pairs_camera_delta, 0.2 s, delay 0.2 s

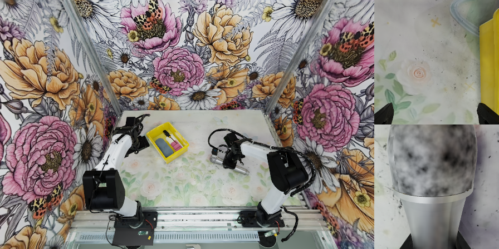R 234 240 951, -15 59 79, 41 -69 59, 37. L -280 139 872, -15 42 89, 85 -40 33, 92. Camera 902, 0 -64 -77

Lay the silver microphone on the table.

R: position x=+0 y=-4 z=-4 rotation rx=+0.4 ry=+0.1 rz=-0.1 grip=+28 | L: rotation rx=-0.1 ry=+0.0 rz=+0.0 grip=+1
